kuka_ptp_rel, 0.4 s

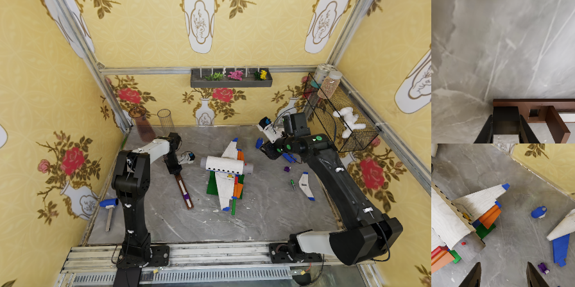R joints 13 78 83 -55 -9 -22, 341 -201 288, 59 29 -75, 57 -81 13, 47. L joints -12 122 87 -55 1 53, 385 220 27, 0 -3 -100, -91 -42 1, 25. Camera -109 17 849, 64 -1 -77, -2 -100 0

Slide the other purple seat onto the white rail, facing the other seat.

R: PTP_REL {A1 -9.21, A2 10.58, A3 10.85, A4 -11.78, A5 -1.36, A6 -15.23}
R: GRIP(48.2)
L: GRIP(11.6)
